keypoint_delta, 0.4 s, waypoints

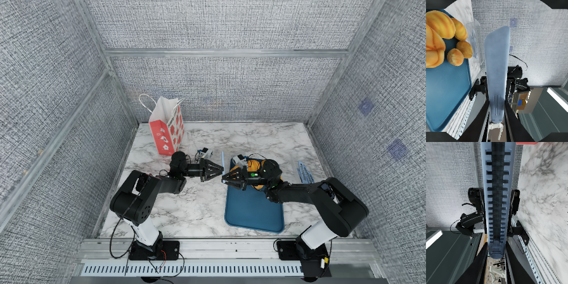R 47 684 363, -100 1 -2, 1 100 -2, 26. L 32 685 404, 100 0 -3, 0 -100 1, 23. Camera 876, 0 77 63, 100 0 0

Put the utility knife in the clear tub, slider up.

R496502501501526503501474504 L500501500501526500500479500
